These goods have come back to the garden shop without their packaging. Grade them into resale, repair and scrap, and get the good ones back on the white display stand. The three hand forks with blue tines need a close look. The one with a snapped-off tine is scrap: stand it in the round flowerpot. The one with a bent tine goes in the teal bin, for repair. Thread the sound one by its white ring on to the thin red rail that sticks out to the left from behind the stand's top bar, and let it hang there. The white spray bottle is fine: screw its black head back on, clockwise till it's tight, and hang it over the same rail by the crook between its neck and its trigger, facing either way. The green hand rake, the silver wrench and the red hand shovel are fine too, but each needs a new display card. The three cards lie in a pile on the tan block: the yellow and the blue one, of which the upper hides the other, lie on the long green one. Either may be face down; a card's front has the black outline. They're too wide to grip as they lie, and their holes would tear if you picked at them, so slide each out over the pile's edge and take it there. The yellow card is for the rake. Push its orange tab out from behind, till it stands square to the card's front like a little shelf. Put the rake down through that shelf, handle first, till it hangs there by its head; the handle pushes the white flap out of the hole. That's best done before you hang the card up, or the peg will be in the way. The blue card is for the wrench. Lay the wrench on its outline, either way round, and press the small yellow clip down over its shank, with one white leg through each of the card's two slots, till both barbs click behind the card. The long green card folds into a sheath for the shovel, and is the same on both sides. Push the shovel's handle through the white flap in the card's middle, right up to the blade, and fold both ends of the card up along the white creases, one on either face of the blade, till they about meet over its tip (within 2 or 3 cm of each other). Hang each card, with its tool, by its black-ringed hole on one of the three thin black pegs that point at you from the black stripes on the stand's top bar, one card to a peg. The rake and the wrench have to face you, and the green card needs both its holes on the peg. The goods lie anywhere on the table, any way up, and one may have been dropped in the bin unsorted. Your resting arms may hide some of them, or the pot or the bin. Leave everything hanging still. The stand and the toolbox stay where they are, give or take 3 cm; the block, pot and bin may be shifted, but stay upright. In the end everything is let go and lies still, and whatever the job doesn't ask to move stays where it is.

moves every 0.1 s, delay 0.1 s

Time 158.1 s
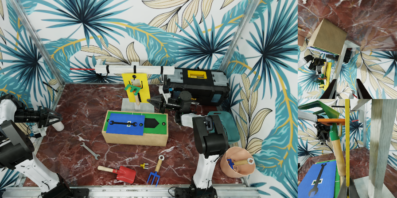C552 R505667378402496519519510598003 L399677360570560538440521577033

hold
R500501499500500500521
R500501499500500500521
R500500499500500500516
hold
